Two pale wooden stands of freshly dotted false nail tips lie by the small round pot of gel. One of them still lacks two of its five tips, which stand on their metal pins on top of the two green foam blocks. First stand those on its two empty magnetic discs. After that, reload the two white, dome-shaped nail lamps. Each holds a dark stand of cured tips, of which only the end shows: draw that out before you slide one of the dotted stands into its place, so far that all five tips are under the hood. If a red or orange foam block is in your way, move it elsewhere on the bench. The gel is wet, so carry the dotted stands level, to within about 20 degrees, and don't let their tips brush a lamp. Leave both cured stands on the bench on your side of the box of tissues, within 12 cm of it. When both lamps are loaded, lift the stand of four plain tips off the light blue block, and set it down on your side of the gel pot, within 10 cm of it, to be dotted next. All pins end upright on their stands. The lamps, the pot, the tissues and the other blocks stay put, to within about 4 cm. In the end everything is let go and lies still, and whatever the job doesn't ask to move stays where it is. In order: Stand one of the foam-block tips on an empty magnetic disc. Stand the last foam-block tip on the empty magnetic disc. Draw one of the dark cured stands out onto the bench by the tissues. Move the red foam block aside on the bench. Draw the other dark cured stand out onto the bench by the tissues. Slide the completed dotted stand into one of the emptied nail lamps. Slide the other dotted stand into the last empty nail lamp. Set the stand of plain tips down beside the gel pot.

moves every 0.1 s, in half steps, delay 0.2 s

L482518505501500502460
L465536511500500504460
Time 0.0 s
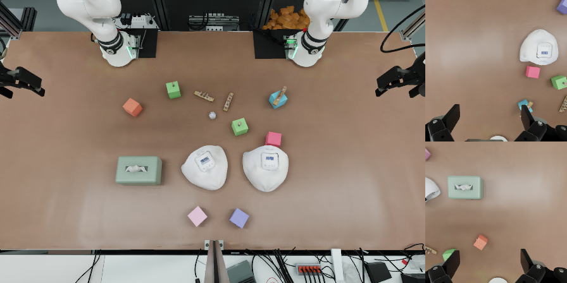C570 R369640332504600503400504495089e365602443 L625640336502600500400502504089e627600450

L443554515499498503460
L428564521497498504461
L425560529497498504476
L425558538497498504486
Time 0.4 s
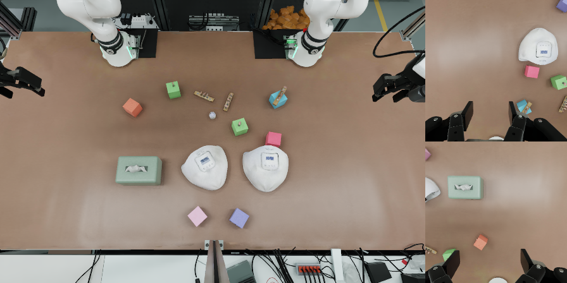C570 R369640332504600503400504495089e365602443 L621646335501600501400501504051e627600450

L429556541
L429558541
L426560540495496503500
L425562538495496503500
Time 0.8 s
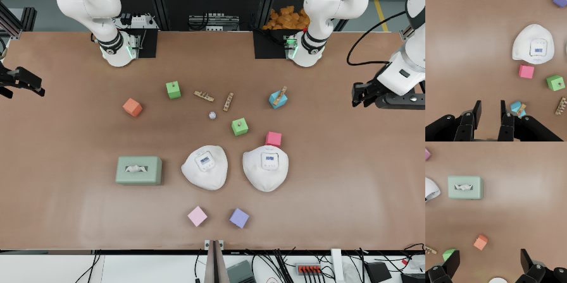C570 R369640332504600503400504495089e365602443 L611656338501600502400501504032e625599453

L425562538
L428560539
L428560539
L429558538
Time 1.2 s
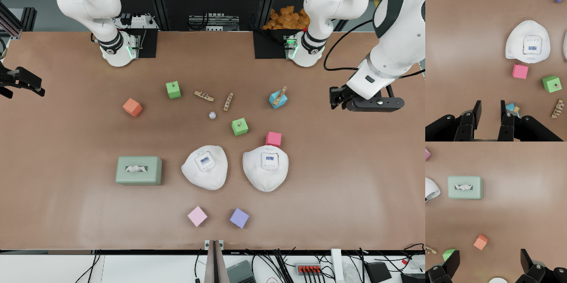C570 R369640332504600503400504495089e365602443 L600666341502600501400502503032e624599457

L429558536497496504500
L429558536
L428558534497496504500
L429558532
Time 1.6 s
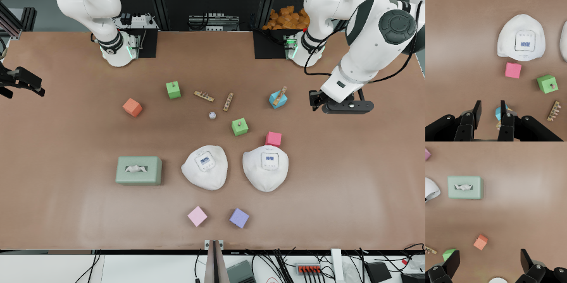C570 R369640332504600503400504495089e365602443 L590677344502600501400502502032e623599458

L428560530
L427562528
L425564524497496504500
L424566523
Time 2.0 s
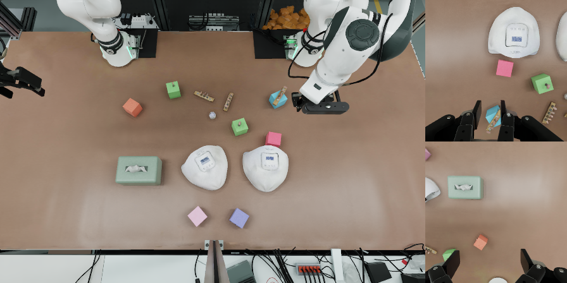C570 R369640332504600503400504495089e365602443 L580686349502600501400502502032e622599458

L423568521
L422568519
L422568519
L423568516499496503500
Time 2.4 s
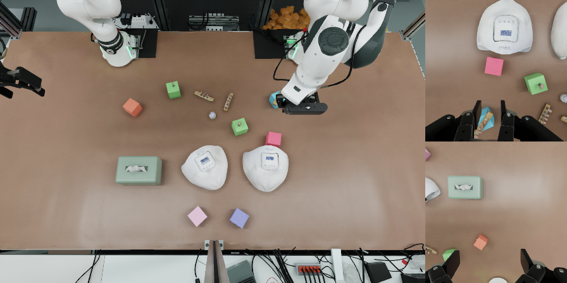C570 R369640332504600503400504495089e365602443 L569696352501600500400501501032e620599457

L423568516
L425568516
L427568515
L429570514
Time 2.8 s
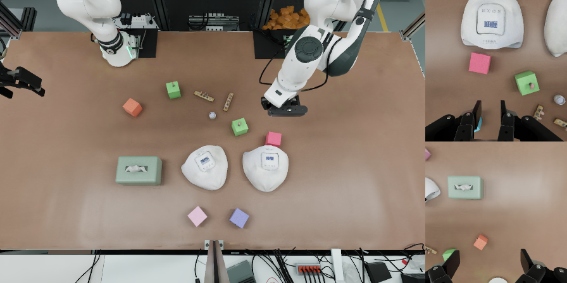C570 R369640332504600503400504495089e365602443 L558707356500600501400500499032e617600452

L430570513496498497500
L430570513
L429568514
L428568512
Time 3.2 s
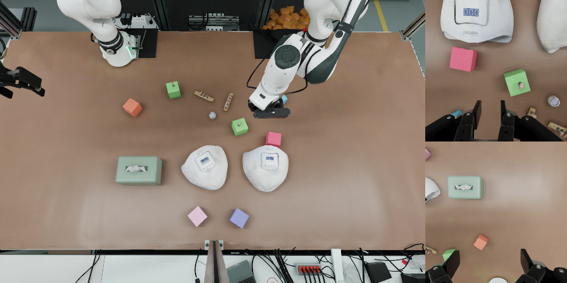C570 R369640332504600503400504495089e365602443 L548717359500600501400500498032e613602447

L430562508497498499500
L445546503
L453540497
L460534491
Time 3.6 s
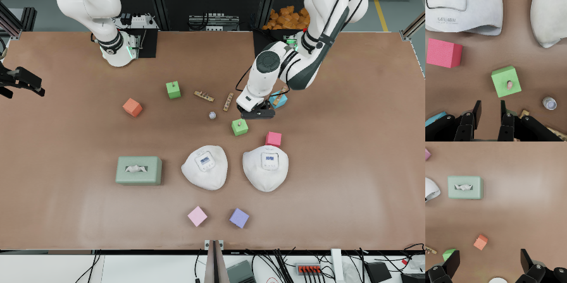C570 R369640332504600503400504495089e365602443 L539727363500600501400500498032e609605442

L463530489
L466528490
L469524491
L472520489
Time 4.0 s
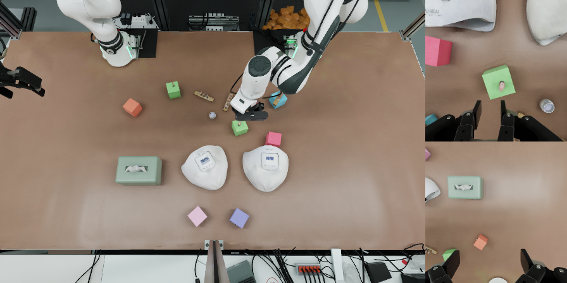C570 R369640332504600503400504495089e365602443 L535733364500600501400500497032e607608438

L475516490
L475514490
L475514490
L477514489
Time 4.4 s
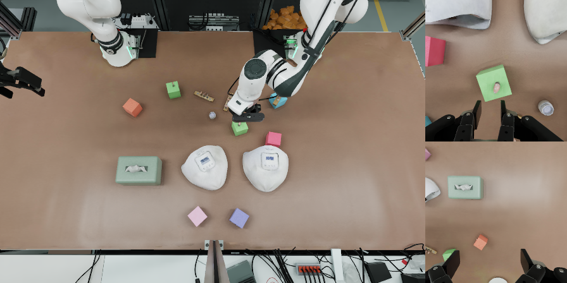C570 R369640332504600503400504495089e365602443 L532737364500600502400500497032e605609436

L479510490
L483506488
L485500488
L487498488
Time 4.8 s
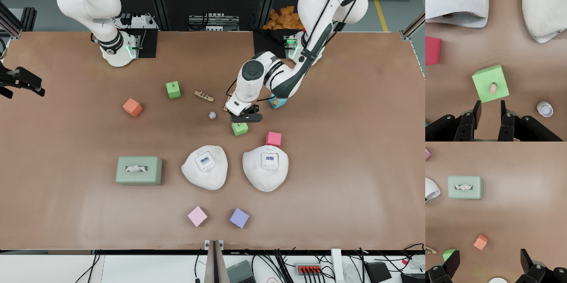C570 R369640332504600503400504495089e365602443 L531739364500600502400500497032e604610435

L487498488
L488498490
L489500492
L492500493
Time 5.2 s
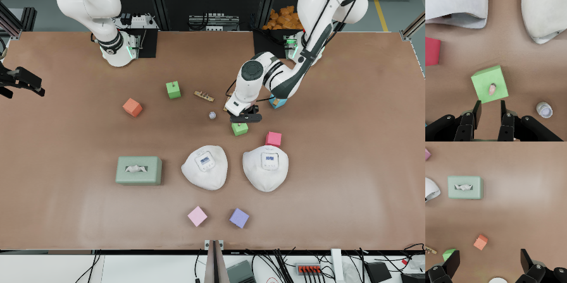C570 R369640332504600503400504495089e365602443 L530738364500600501400500497032e604610434

L496502496
hold
hold
hold
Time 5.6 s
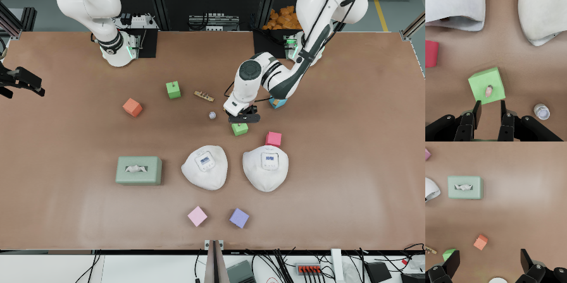C570 R369640332504600503400504495089e365602443 L529738363500600500400500497032e603611434

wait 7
L505512497500512500500
L506524495500524500500
L508538494500536500500
L510546493501540502500
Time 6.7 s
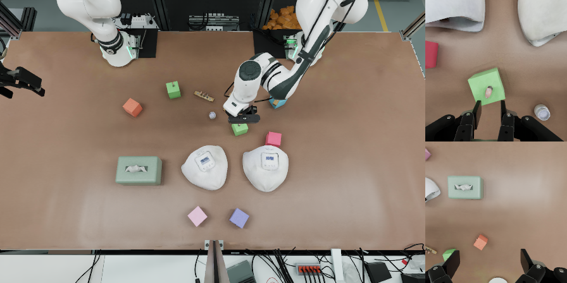C570 R369640332504600503400504495089e365602443 L529739363501600500400501499032e603611433

L509540495503532501500
L509538495503528501500
L508530498503524501500
L505526497501522502500
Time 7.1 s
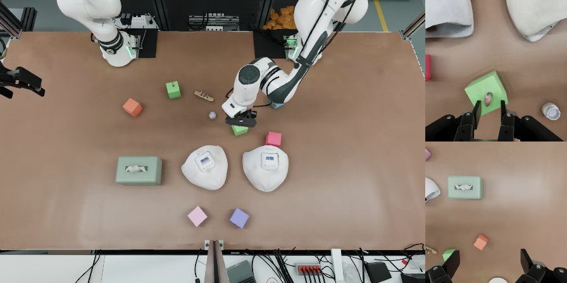C570 R369640332504600503400504495089e365602443 L530744361501600499401501514032e602613431

L504522498501520502500
L504522498501516502500
L504522500503512501500
L504524500503508501500
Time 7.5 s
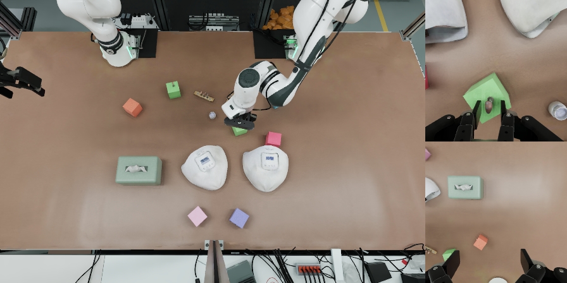C570 R369640332504600503400504495089e365602443 L530747361501600499403501523032e602615429

L503518501503506501500
L502514499501506502500
L502508499501506502500
L504504498
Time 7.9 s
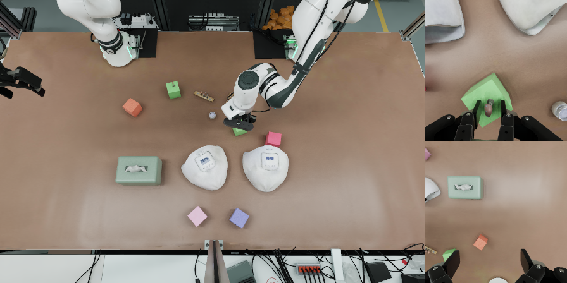C570 R369640332504600503400504495089e365602443 L530750361501600499403502525032e601616428

L504504498
L504504498
L502504499
L501502502
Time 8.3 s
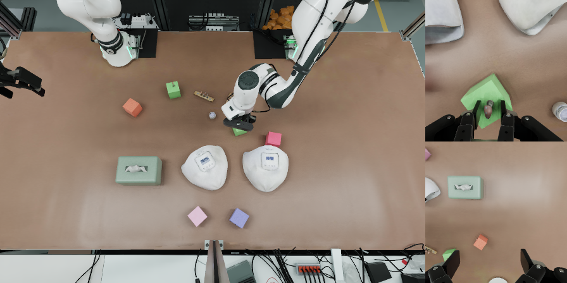C570 R369640332504600503400504495089e365602443 L530750361501600499403501526032e601616427

hold
L498500505
L498500505
L497500504
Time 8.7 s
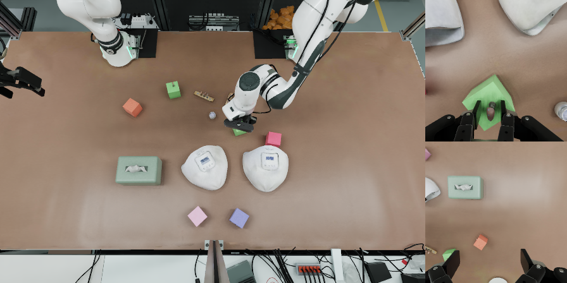C570 R369640332504600503400504495089e365602443 L531751360501600499404501527032e601616427

hold
hold
hold
L501500502501498502468
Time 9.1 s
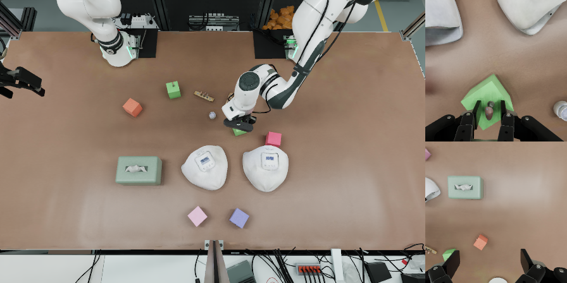C570 R369640332504600503400504495089e365602443 L530751360501600499404501528032e601616427

L501500502501498502468
L501500502501500502470
L500500504500500500486
L499500503500500500490
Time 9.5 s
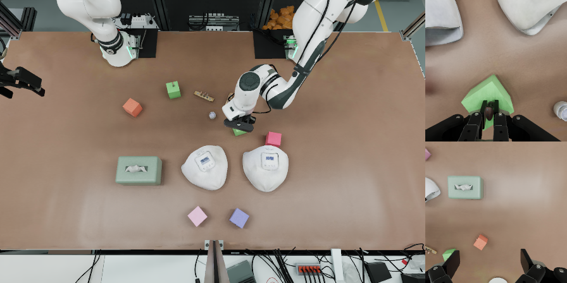C570 R369640332504600503400504495089e365602443 L531751360500600499404501527012e602616427

L499498503500500500490
L499498503500500500490
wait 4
L489480510500494500490
L482462518500488500490
L463462537500474500490
L448464553499460498490
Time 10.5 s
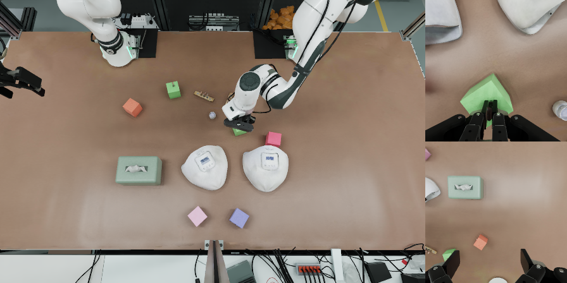C570 R369640332504600503400504495089e365602443 L530751361500600500404500527010e601616427

L459474548500466496490
L457482553500464496490
L458486555502458495490
L472486539501464493490
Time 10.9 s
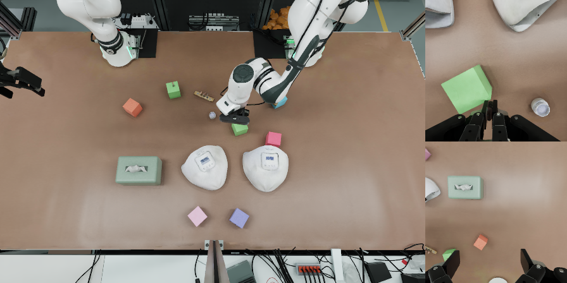C570 R369640332504600503400504495089e365602443 L521748367498600500401498513010e599615430

L466486544501462493490
L459486548499458494490
L470486533499466494490
L461486538499462494490
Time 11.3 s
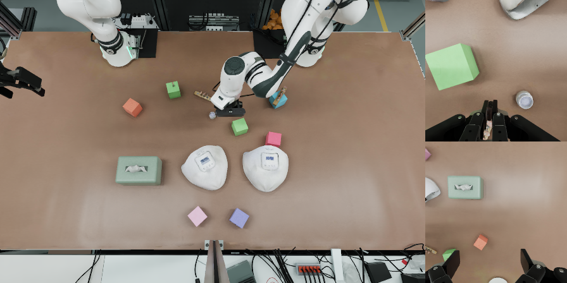C570 R369640332504600503400504495089e365602443 L514748375498600500400498495010e596615432

L455486540499458494490
L467488528499466494490
L458490537501462493490
L452492542502458495490
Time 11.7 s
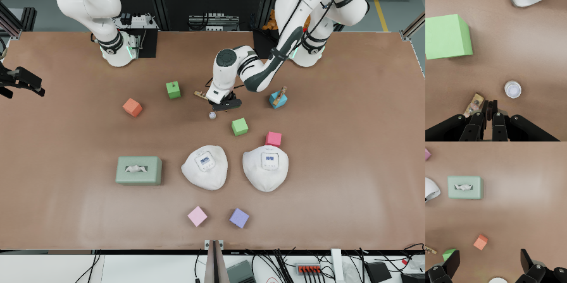C570 R369640332504600503400504495089e365602443 L507747383498600500403498478010e593615435

L463494528502464495490
L455498534501462493490
L447502538501458493490
L457504526501466493490
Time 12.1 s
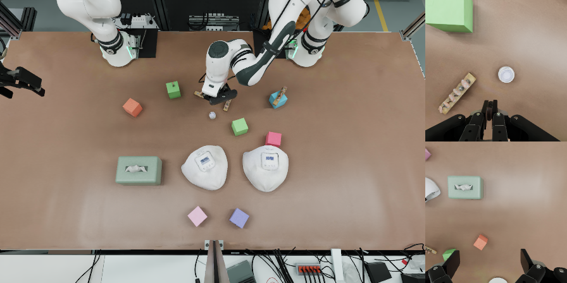C570 R369640332504600503400504495089e365602443 L501746390498600500408498461010e591615437

L448506535502462495490
L443508538502458495490
L455506527501466493490
L452506529499466494490
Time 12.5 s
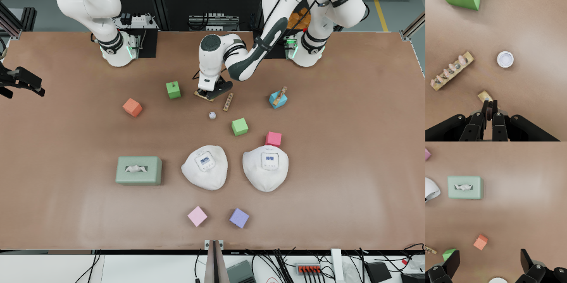C570 R369640332504600503400504495089e365602443 L494746397498600500416498446010e587616439

L454506528499466494490
L454506525499464494490
L465506515501474493490
L473512509501478493490
